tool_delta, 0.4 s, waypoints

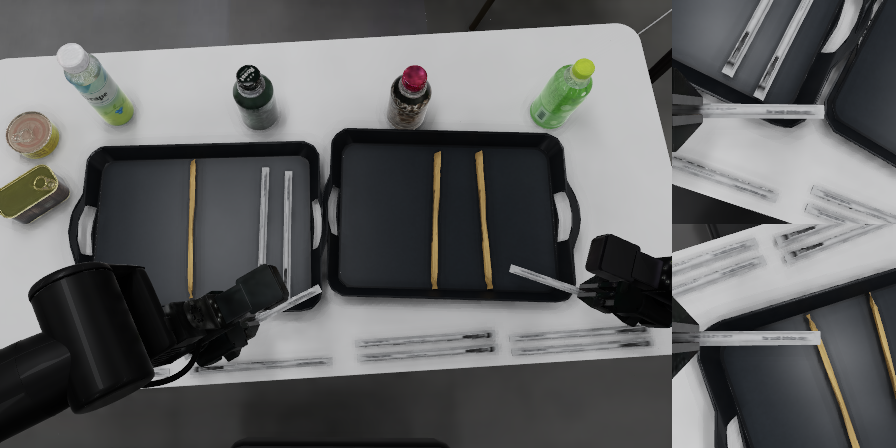R 371 791 110, -30 95 11, 34 0 94, 8. L -136 793 68, 28 95 14, 46 0 -89, 7. Camera 869, -1 96 26, 100 1 0

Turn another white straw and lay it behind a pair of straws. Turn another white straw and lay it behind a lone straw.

R472477507510499467497 L484533511490500532497
